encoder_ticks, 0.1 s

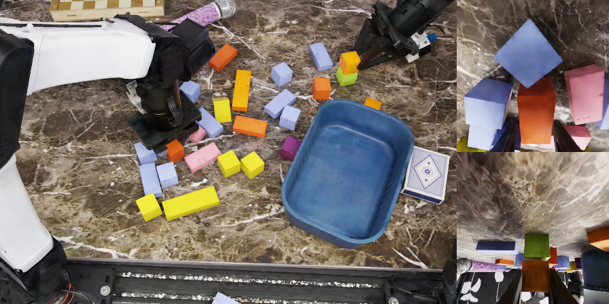R joints 2 141 123 -82 -35 71, 439 -201 56, -15 57 -81, -96 -28 -1, 29. L joints -33 100 63 -53 -1 -73, 245 140 34, -1 0 -100, 63 -77 -1, 37. Camera -147 20 702, 50 3 -87, 5 -100 0
2067,3652,3444,1116,1650,2857,29,1668,3189,2762,1450,2041,1215,37

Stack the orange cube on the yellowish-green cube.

2067,3652,3444,1116,1650,2857,17,1668,3187,2757,1458,2040,1218,36
